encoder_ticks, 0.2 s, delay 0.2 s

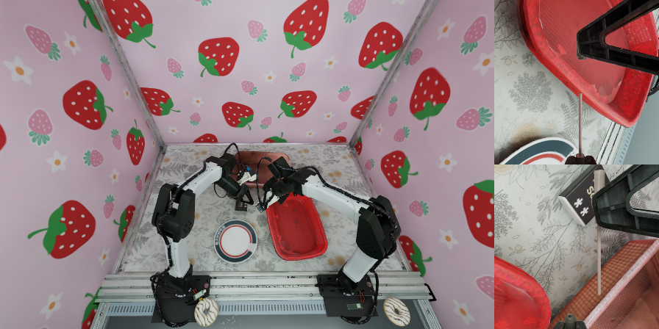R joints 38 99 78 -42 -8 -99, 319 -22 132, 27 40 -88, 59 65 48, 6. L joints -23 110 86 -65 49 17, 283 47 134, -29 -71 -64, -51 -45 73, 4. Camera -124 63 878, 63 0 -77, -1 -100 0
2485,3170,2941,1570,1960,926,6,1785,3300,3026,1307,2609,2240,4

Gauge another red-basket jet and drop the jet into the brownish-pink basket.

2491,3176,2962,1585,1953,922,1,1785,3300,3026,1307,2609,2240,0
